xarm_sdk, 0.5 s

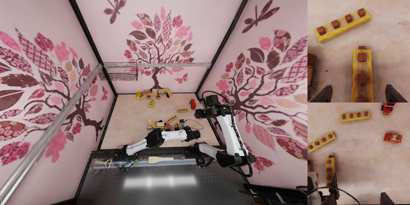R 219 -306 269, 42 0 -91, -1 -100 0, 54. L 192 -182 64, 70 2 -72, 0 -100 -3, 65. Camera -140 80 871, 64 -3 -77, -4 -100 0
right.set_servo_cartesian([219.2, -305.7, 269.2, -179.8, -24.9, -0.8])
right.set_gripper_position(498)
left.set_servo_cartesian([192.3, -182.3, 63.6, -177.7, -44.3, -1.9])
left.set_gripper_position(593)

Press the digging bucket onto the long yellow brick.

right.set_servo_cartesian([222.1, -303.8, 261.5, -180.0, -24.4, -0.3])
right.set_gripper_position(504)
left.set_servo_cartesian([193.3, -180.1, 78.1, -179.4, -44.4, -0.9])
left.set_gripper_position(588)
